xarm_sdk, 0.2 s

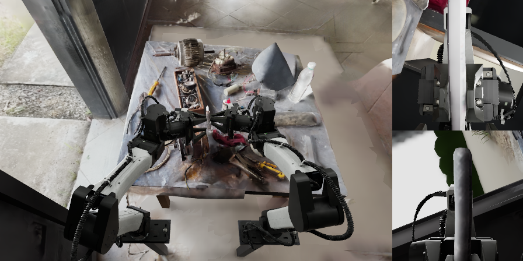R 320 -17 240, 24 97 -10, -36 -1 -93, 13. L 291 -7 251, 33 -94 -13, 37 0 93, 46. Camera -154 20 884, 55 1 -83, 1 -100 -1
right.set_servo_cartesian([319.9, -16.9, 239.9, -96.0, 20.5, -16.1])
right.set_gripper_position(121)
left.set_servo_cartesian([291.4, -7.2, 250.5, 98.1, 19.9, 22.0])
left.set_gripper_position(414)

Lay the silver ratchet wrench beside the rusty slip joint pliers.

right.set_servo_cartesian([319.8, -16.9, 240.1, -96.0, 20.4, -16.0])
right.set_gripper_position(0)
left.set_servo_cartesian([291.3, -7.0, 250.6, 98.1, 19.9, 22.0])
left.set_gripper_position(369)
